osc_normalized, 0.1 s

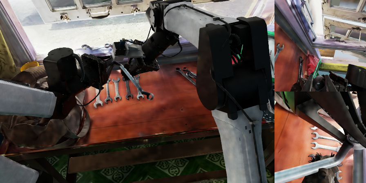R 393 75 130, -11 64 -76, 87 43 24, 23. L 398 136 165, 90 -40 -19, 19 -5 98, 20. Camera -63 -49 558, 65 15 -75, 16 -99 -6

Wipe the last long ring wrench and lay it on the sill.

[-0.034, -0.019, 0.020, 0.003, -0.008, -0.001, 1.00, 0.001, 0.002, 0.000, 0.000, 0.000, 0.000, 1.00]
